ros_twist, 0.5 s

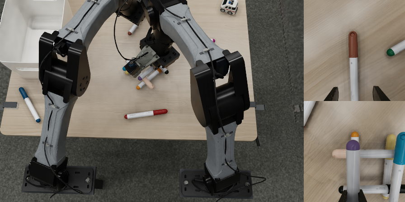R 337 -43 82, -15 15 -98, 74 67 -1, 13. L 528 21 63, 33 -21 -92, -53 -85 0, 44. Camera -26 -45 855, 31 1 -95, 3 -100 0

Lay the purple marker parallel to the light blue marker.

right_twist: {linear: {x: -0.017, y: 0.008, z: -0.057}, angular: {x: 0.00, y: 0.00, z: 0.00}}
right_gripper: {position: 0.008}
left_twist: {linear: {x: 0.020, y: -0.007, z: -0.078}, angular: {x: 0.00, y: 0.00, z: 0.02}}
left_gripper: {position: 0.045}
